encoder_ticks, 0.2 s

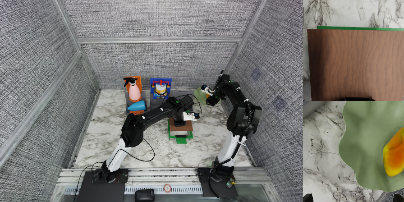R joints -11 114 101 -55 -6 -58, 467 -381 151, 40 1 -92, 67 -68 29, 81. L joints -56 129 124 -66 4 34, 276 -127 141, 12 -30 -95, -99 0 -13, 24. Camera -156 56 856, 66 1 -75, -1 -100 -2
1918,3342,3197,1424,1984,1393,81,1409,3514,3457,1295,2098,2438,24

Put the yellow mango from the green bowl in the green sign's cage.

1889,3404,3244,1468,1942,1426,82,1409,3522,3471,1284,2100,2440,0
